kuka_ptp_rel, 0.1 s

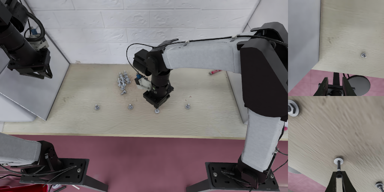R joints 47 114 84 -61 -2 -1, 242 -40 47, -4 1 -100, 74 -67 -3, 11. L joints 9 82 80 -80 0 0, 263 349 192, 15 2 -99, 15 -99 0, 25. Camera -83 -5 556, 59 3 -81, 3 -100 -2

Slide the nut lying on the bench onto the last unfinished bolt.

R: PTP_REL {A1 0.02, A2 0.01, A3 -0.07, A4 0.08, A5 0.00, A6 0.02}
R: GRIP(7.3)
L: GRIP(26.0)
